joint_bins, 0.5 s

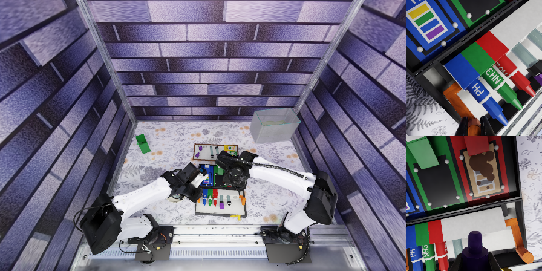R joints 54 91 74 -68 6 71, 191 -75 128, 13 0 -99, -30 -95 -4, 22. L joints -45 70 41 -39 16 -11, 154 87 83, 8 -44 -89, -62 -72 30, 14. Camera -143 68 886, 65 0 -76, 0 -100 0

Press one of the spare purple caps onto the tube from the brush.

160 118 112 123 114 138 31 128 128 128 128 128 128 0
